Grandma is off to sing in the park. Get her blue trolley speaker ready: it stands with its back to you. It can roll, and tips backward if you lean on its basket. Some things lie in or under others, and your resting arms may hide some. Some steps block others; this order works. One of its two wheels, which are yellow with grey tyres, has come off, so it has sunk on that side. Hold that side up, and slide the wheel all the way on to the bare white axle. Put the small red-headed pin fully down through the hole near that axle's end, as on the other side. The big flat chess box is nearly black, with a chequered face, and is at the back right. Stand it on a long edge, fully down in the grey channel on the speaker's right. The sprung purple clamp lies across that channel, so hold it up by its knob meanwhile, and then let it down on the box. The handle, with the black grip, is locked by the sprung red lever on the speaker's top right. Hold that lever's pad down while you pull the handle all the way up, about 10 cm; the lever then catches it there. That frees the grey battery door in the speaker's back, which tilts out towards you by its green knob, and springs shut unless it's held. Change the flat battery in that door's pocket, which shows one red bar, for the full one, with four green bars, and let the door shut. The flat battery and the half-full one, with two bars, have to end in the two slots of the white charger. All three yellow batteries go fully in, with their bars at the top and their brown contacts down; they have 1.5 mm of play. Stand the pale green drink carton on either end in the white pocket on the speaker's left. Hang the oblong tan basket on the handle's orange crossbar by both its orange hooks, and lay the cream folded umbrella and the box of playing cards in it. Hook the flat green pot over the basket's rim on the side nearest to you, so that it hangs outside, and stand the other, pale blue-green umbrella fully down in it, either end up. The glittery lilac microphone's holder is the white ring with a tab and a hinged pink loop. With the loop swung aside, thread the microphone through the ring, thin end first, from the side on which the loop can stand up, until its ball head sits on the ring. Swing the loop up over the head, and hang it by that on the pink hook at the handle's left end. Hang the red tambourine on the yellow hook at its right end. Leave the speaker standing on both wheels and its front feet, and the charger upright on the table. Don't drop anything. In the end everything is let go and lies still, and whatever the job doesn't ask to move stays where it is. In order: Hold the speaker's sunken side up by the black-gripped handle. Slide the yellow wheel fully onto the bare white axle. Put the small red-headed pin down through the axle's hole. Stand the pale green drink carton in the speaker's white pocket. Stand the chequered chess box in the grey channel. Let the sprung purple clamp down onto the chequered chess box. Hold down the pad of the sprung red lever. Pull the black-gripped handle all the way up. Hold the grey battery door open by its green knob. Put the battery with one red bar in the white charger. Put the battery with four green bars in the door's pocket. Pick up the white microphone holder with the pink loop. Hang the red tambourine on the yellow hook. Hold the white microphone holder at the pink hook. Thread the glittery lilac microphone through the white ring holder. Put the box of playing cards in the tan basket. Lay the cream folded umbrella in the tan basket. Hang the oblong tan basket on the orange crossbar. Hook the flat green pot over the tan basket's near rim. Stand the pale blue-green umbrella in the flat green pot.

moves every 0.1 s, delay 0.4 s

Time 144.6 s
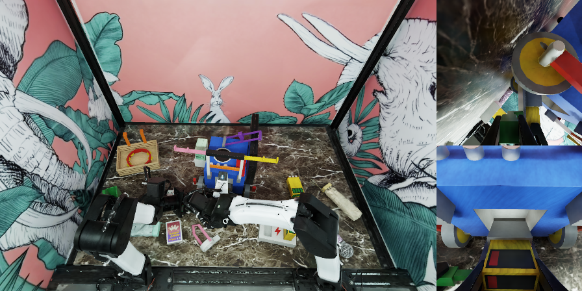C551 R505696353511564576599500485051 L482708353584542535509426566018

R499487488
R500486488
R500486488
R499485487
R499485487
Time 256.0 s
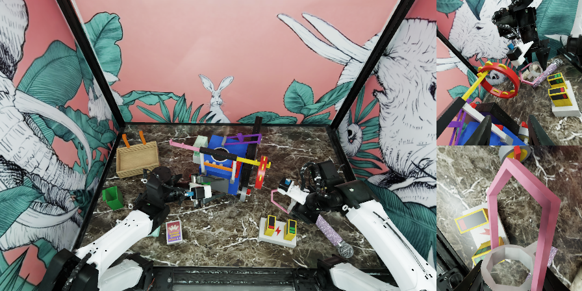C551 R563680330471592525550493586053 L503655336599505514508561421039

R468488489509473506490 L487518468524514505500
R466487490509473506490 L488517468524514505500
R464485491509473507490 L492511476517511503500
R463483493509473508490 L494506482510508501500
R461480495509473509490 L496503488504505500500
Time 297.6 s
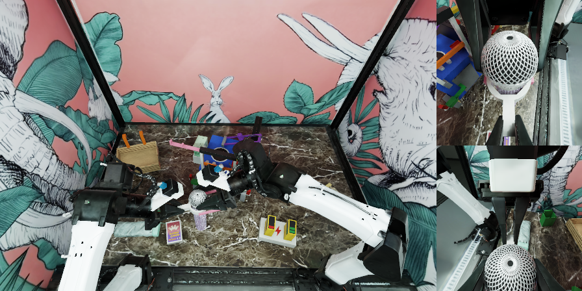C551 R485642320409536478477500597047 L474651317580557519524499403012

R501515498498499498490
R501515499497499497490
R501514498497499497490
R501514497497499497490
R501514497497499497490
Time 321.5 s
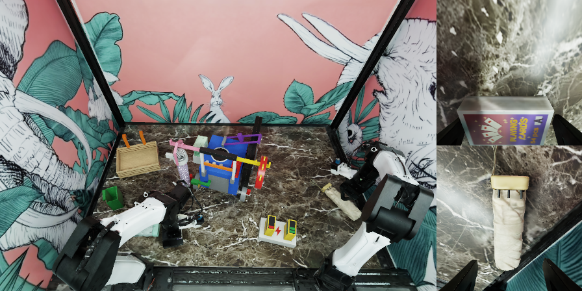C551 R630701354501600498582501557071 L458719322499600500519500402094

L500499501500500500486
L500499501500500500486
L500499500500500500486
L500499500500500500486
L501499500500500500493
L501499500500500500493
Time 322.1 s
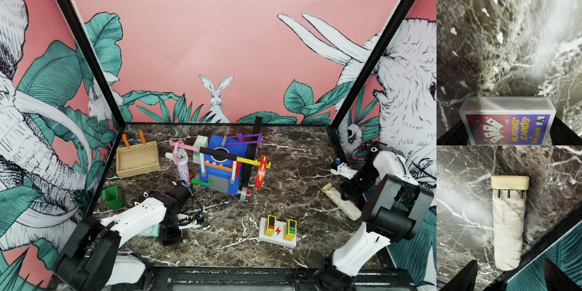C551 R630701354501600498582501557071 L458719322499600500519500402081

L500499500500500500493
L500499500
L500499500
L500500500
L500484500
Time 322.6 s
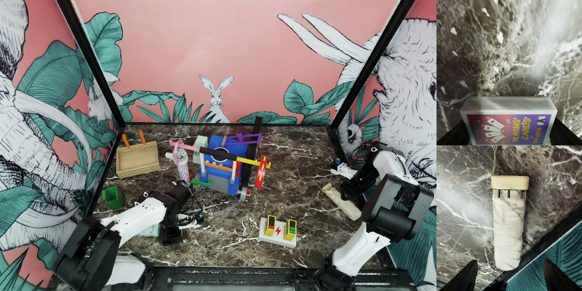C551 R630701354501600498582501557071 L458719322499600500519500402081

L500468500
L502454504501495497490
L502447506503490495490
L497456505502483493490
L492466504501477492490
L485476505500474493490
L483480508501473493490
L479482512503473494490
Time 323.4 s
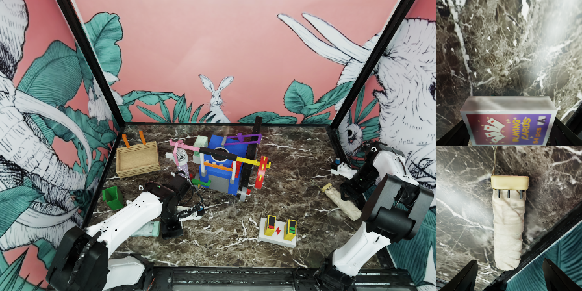C551 R630701354501600498582501557071 L459702326503600505528504404081

L476483514505473495490
L473484516505473496490
L471485518505474496490
L470486522505474496490
L469488525504474497490
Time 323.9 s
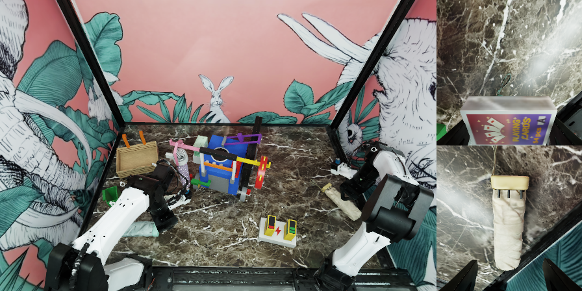C551 R630701354501600498582501557071 L449696330504600507561503421081

L470491529503475497490
L471492533503476496490
L480493527503482497490
L483494532504484496490
L484495537504484496490
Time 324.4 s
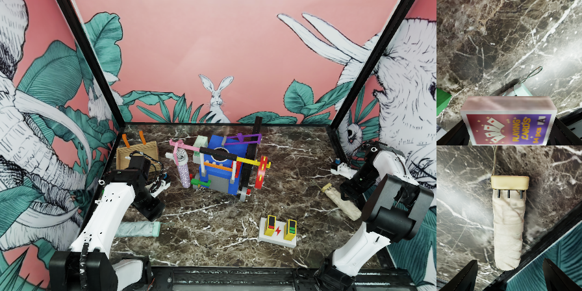C551 R630701354501600498582501557071 L436692337502599510585504447081

L481495541504482496490
L481496544504482497490
L484495546505483497490
L484495549506483497490
L488496540506486498490
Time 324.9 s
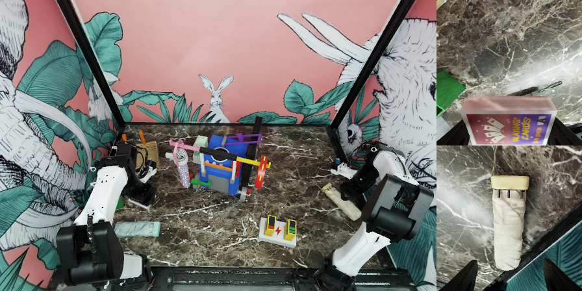C551 R630701354501600498582501557071 L429692347502600509594501465081

L486496539505486499490
L484494540504485500490
L480494546504484500490
L482495535503486501490
L482498532501486501490
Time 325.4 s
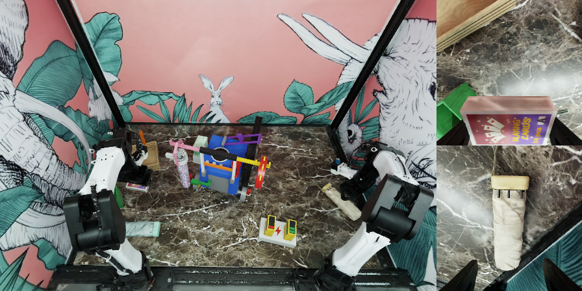C551 R630701354501600498582501557071 L424691363502599512599500483081

L481500533500486501490
L478501540499484501490
L480503531499487501490
L482508528498487500490
L484511524496488500490
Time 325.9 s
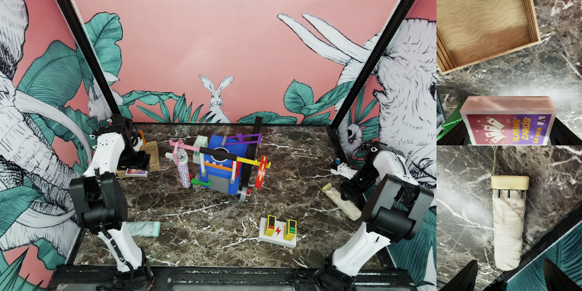C551 R630701354501600498582501557071 L419689378500599513600500499081

L485513527497488500490
L486515524497489500490
L488511514497491500490
L490510510497493500490
L491509507498494500490
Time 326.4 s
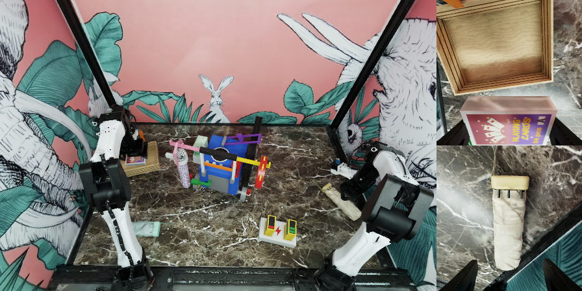C551 R630701354501600498582501557071 L414693393499599512599500513081

L491510506498495500490
L491511505499496501490
L491510506499496501490
L492509507500496501490
L491509508500496501490
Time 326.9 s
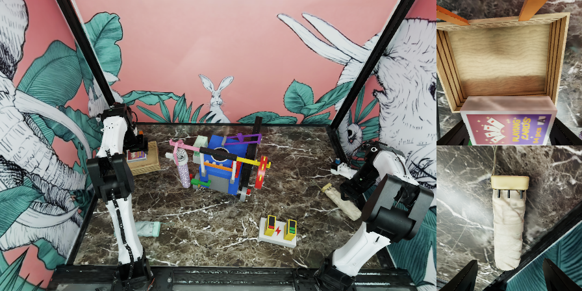C551 R630701354501600498582501557071 L412697398499600508598499520081

L492509507500497501490
L492506505
L493504503
L493502502
L493502502
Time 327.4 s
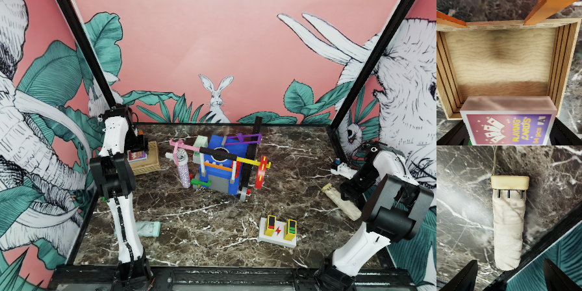C551 R630701354501600498582501557071 L412700400499600507597499523081

L493502502
L493502502
L493502502
L495502503
L497501503
L499501503
hold
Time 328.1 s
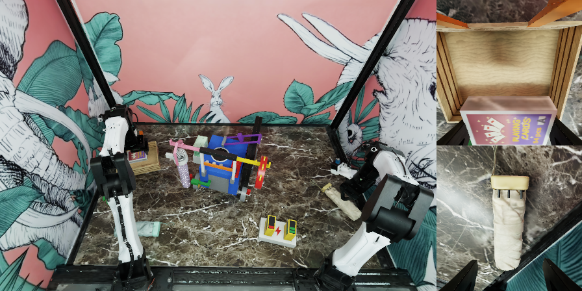C551 R630701354501600498582501557071 L411700400499600506597499525081

hold
hold
hold
hold
L500507497498499499490
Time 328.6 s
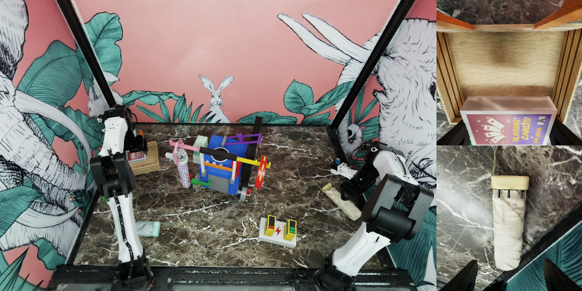C551 R630701354501600498582501557071 L410701401498600506597500525081

L499515494495499498490
L498523494494499498490
L499529493493499498490
L499528494495499498490
L501525495496500498490
L501520495496500498490
L501518496497500499490
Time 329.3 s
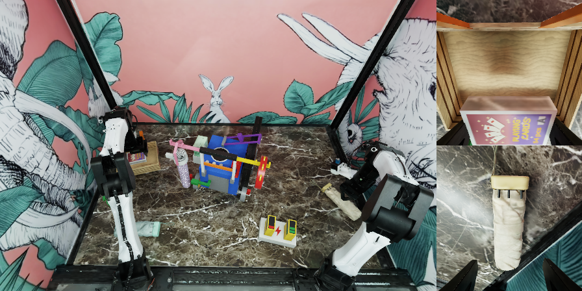C551 R630701354501600498582501557071 L409706401499600503597500526081

L501516495497500499490
L502515494
L501512494
L501513494
L501512494
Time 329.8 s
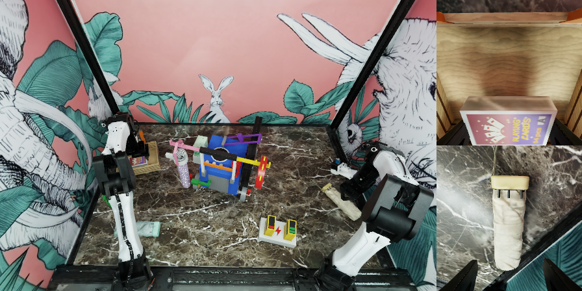C551 R630701354501600498582501557071 L409712400500600501597500526081

L502514494
L502513493497500499490
L501509494
L501507494
L502507493497500499490
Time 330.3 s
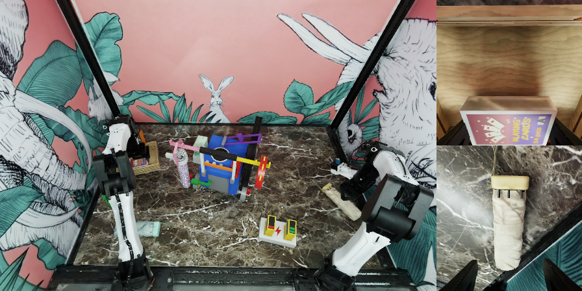C551 R630701354501600498582501557071 L409716400500600500597500526081

L502507493497500499490
L502507492497500499490
L502507492497500499490
L502505493497500499490
L501501497
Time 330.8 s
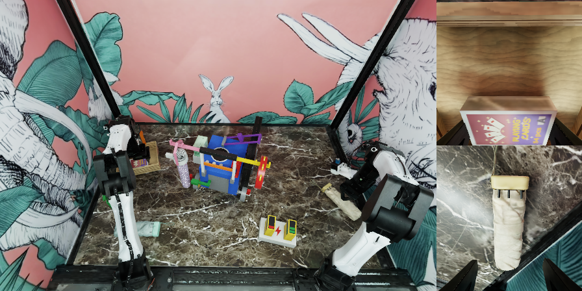C551 R630701354501600498582501557071 L409716401500600501597500526081

L500499499
hold
L500499499500500499515
L500499499500500499515
L500499499500500499511
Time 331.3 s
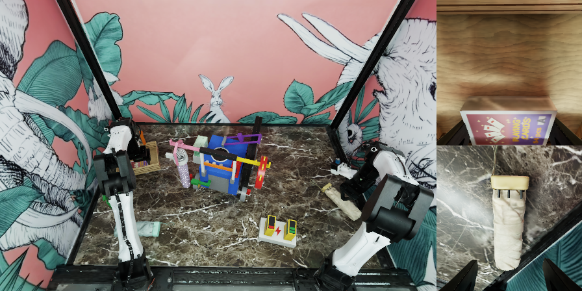C551 R630701354501600498582501557071 L410718399500600499597500526081

hold
hold
hold
hold
hold
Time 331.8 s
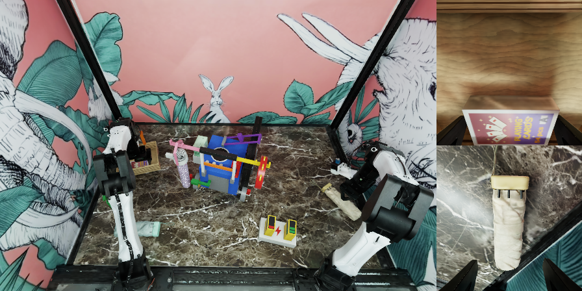C551 R630701354501600498582501557071 L409718399500600498596500526094

L501486501
L501472501
L500462502503500501500
L501460501506500502500
L502464497507500502500
L502457498511500503500
L494455498516500505500
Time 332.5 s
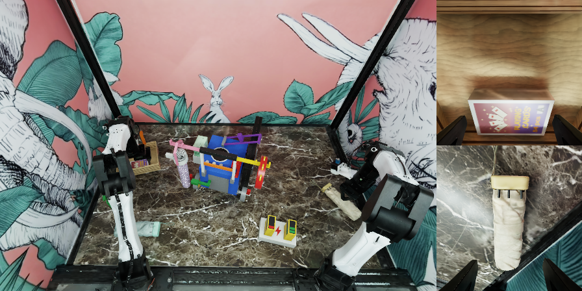C551 R630701354501600498582501557071 L409712400500600500596500526094

L487459497520500506500
L475471492523500507500
L466479492526501508500
L471484501522501507500
L474483508523503507500
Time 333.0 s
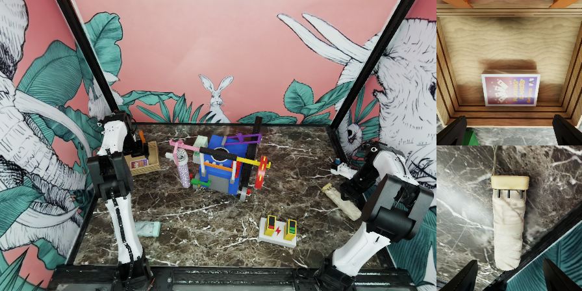C551 R630701354501600498582501557071 L409703395498600507596500527094

L478483512523504507500
L481485504520504506500
L482481506519503506500
L482479510518503506500
L487481510516504506500
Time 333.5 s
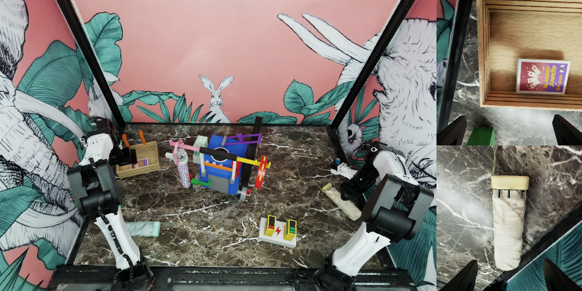C551 R630701354501600498582501557071 L399702386493597523596500529094

L490482509514504505500
L491483507513503505500
L491482506513503504500
L491482506512503504500
L490482506512503504500
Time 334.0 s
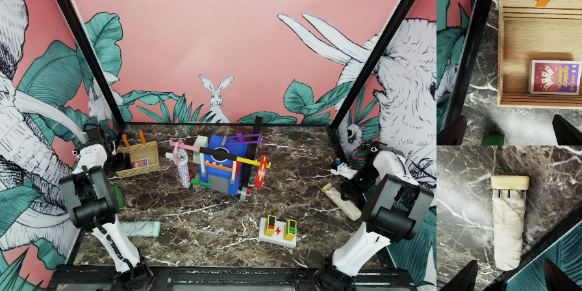C551 R630701354501600498582501557071 L393702384490594534596500529094

L493483508511503504500
L496484508509502504500
L498483510509502504500
L499483510508502503500
L500484509507502503500
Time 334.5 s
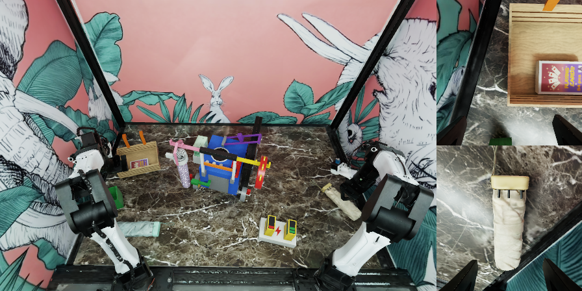C551 R630701354501600498582501557071 L390702382489591539596499528094

L500484508507502503500
L500486507506502503500
L500490506504502502500
L501497504
hold
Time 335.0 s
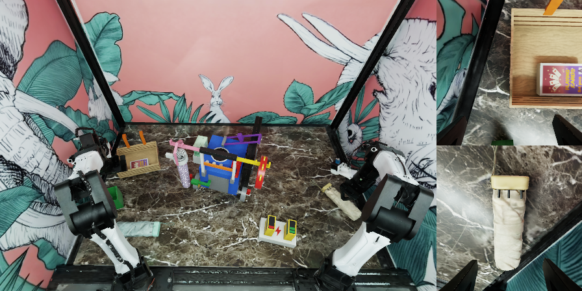C551 R630701354501600498582501557071 L390700383488590542596499528094

hold
hold
L500502499
L500502499
hold
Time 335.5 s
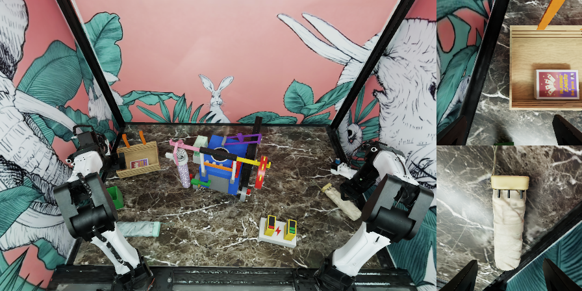C551 R630701354501600498582501557071 L389697385487588546596500527094

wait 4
R496513504 L499513507500500500493
R492523507 L498523514500501500493
R493524507 L497525514500501500486
R495525509 L498529514499501499486
R498523509 L498523514500501500486
R499523507 L498521515501501500486
R499520506 L498517513501500500486
R499517506 L498514512501500500486
R500514505 L498511511501500500486
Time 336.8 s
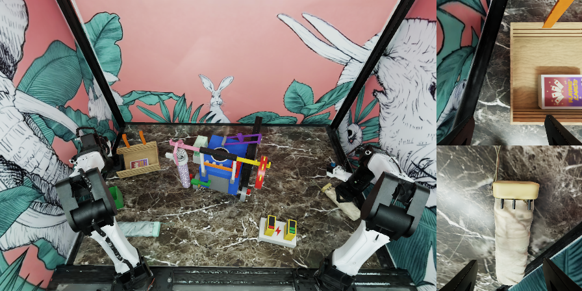C551 R628708355500600497582501557071 L388705388488588546597500526072

R499514504 L498511511501500500486
R499514503 L498511511501500500486
R499514503 L498509511501500500489
R499514503 L498508512501500501494
R498512503 L498506511
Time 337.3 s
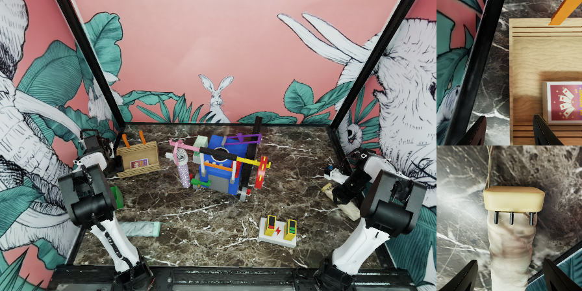C551 R628714356501600498582500557071 L388710390488588546597500526045

R498509502 L498504510
R498506502 L497502508
R498505502 L497501508
R498505501 L498501507
R498505501 L498501507
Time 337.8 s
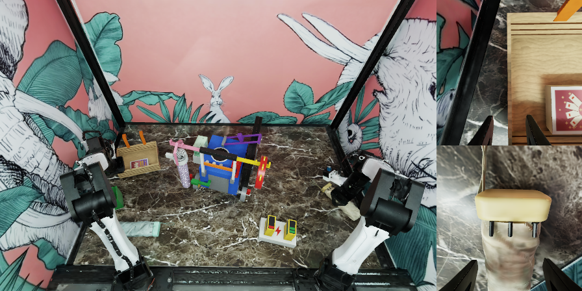C551 R628717356501600499582500557071 L388713392488588546597500525035

R498504500 L498502506
R499503500 L498502505
L498501503
L498500501
hold
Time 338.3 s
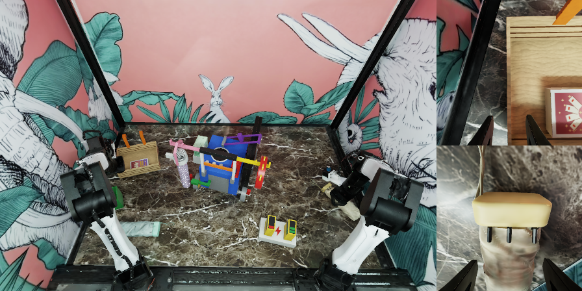C551 R628718356501600498582500557071 L388713393488588546597500525035

hold
hold
R500500500500499500460 L500500500500499500465
R500500500500499500460 L500500500500499499465
R500500500500499500460 L500500500500499499487
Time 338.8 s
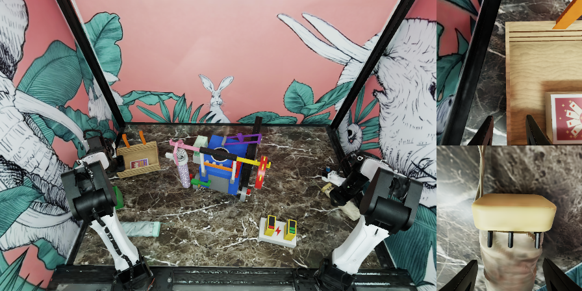C551 R628718356501600498583501556071 L387713394488588547597500525035

R500500500500499500460
R500500500500500500460
R500500500500500500460
hold
hold
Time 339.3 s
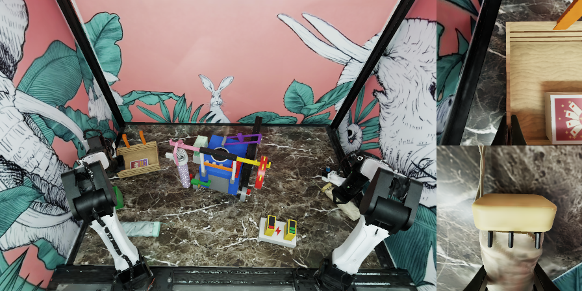C551 R628718356501600498583501556040 L387713394488588547597500525003

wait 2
R497486499 L500485499
R494473499 L500471499
R488457495501499499490 L501453496500500501497
R482442494504498498490 L504437494503501502497
R477441489508496496490 L508433485505502503497
R473447486510495494490 L512431478507503504497
R470460481509494494490 L515436473508504505497
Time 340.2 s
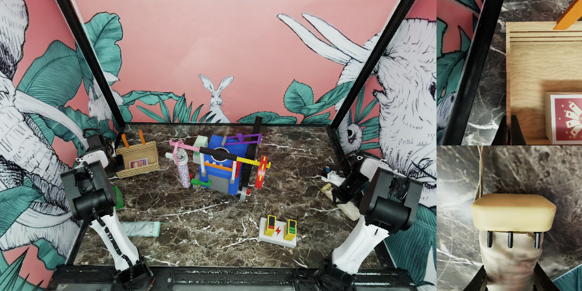C551 R626717355499600495582503557040 L387711393488590543596500527003

R478476482505496496490 L513457478506504504497
R480480482505497496490 L514469472503504503497
R480479483508497494490 L513474469502505503497
R473475481510494493490 L516470462502505504497
R481476489510496494490 L512469472504505505497
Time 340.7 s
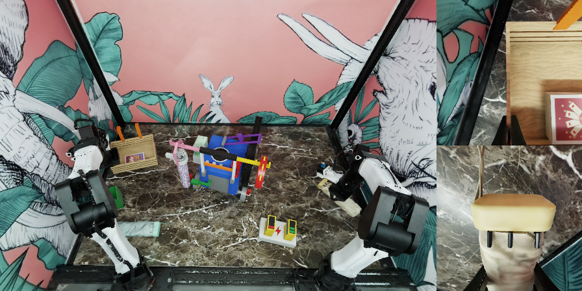C551 R614701351504600505576494565040 L390691386485587546596503527003

R483476490510497494490 L509468471505504505497
R481479487510497494490 L508473467504504505497
R474477482511495493490 L509477457501504504497
R482479487510497494490 L508480467501504504497
R484478487510498494490 L508481467501504504497
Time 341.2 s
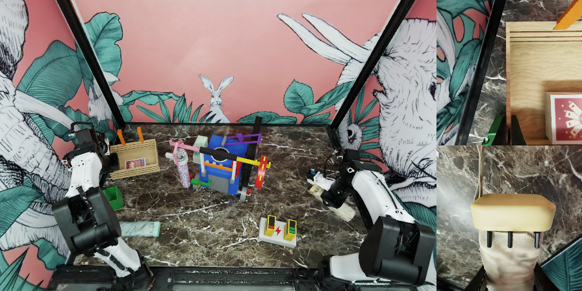C551 R604695345507599513569486571040 L394684375484587546597505524003

R482480486510499493490 L509484464500505503497
R475478482511496493490 L510486454498504503497
R484480487510499495490 L508487464500504502497
R487480487510501495490 L511488465499505502497
R485481487510501494490 L512491463498506501497
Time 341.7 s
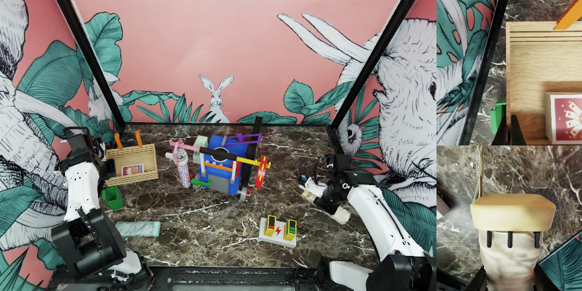C551 R591689338511597523558475577040 L397679360482588543597509524003

R477477484512498493490 L514491455496506500497
R487480489511501495490 L513492465498506500497
R495481493511504496490 L518491466498507498497
R498480497511506497490 L522493465497508497497
R492478496512503497490 L525492458497508496497
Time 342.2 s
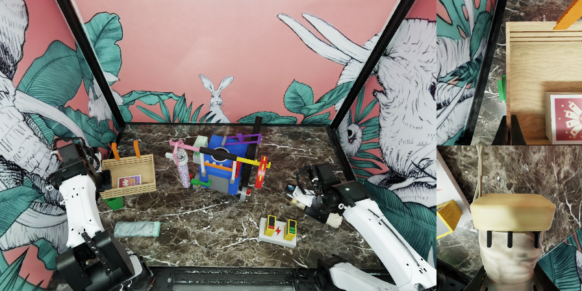C551 R580685331513594531547467582040 L398675347480590539597512523003

R494478500512503499490 L523492468499508497497
R501480504511505500490 L529490471500510496497
R506482507510506501490 L536489474500512495497
R506483508509505501490 L540485471500512494497
R505483508509505502490 L533485479501510496497
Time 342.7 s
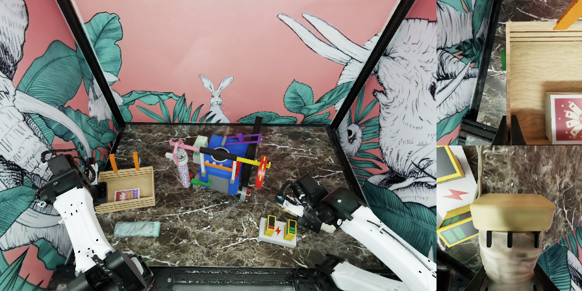C551 R574683326516592535541462583040 L401671333481592534597513521003

R504484508509504502490 L537484486503511496497
R503486507508503502490 L543485491504512496497
R502492505505502501490 L552484492504514496497
R501496504 L541486492505510496497
R500499503 L539490492504507496497
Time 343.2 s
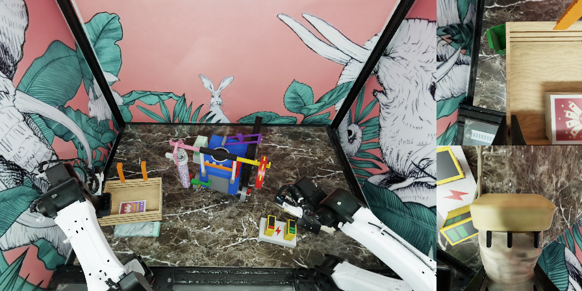C551 R575680326517591538544458579040 L410668324486594532599510513003

R499500502 L539495493502505496497
R498500501 L548496496502508496497
R498500501 L534497494502503497497
R498500501 L526500494503498498497
L523503496503496499497
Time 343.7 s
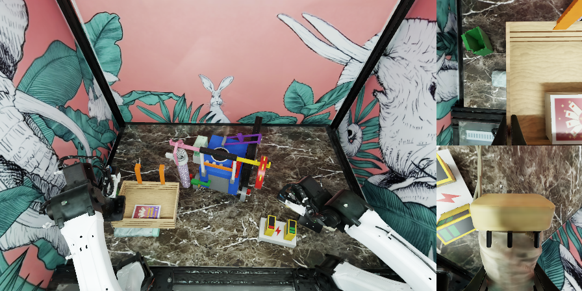C551 R576678327518589542546455577040 L426664322494594535600508495003

L530506497503499499497
L531509498502498499497
L531512502502497499497
L533514508503497499497
L535517512503498498497
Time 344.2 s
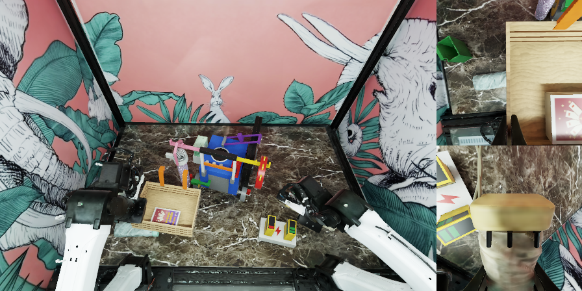C551 R575678328518589542546455576041 L443665321500594535598507482003

L524511512505496498497
L524511518505498496497
L523509521506500494497
L526511523505503494497
L526510521504505494497
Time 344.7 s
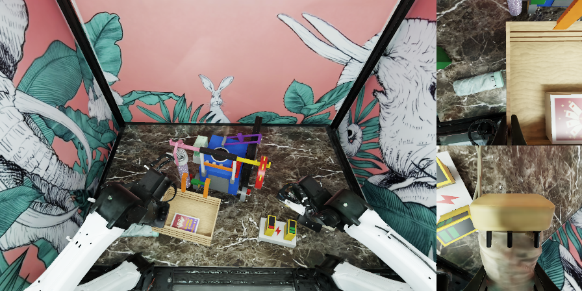C551 R575678328518589542546455577041 L456670321500595532597507477003

L522507516504505494497
L518504515504505494497
L515503513503505495497
L513503512502505496497
L512502511502505496497
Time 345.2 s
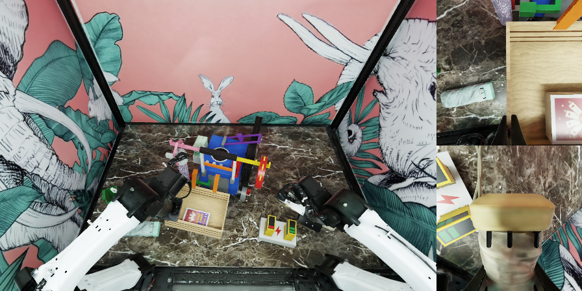C551 R575678328518589542546455577041 L463674328503594535597505478003

L511501511503505496497
L510499511503505496497
L510499511503505496497
L509499510503504496497
L507497507504504496497
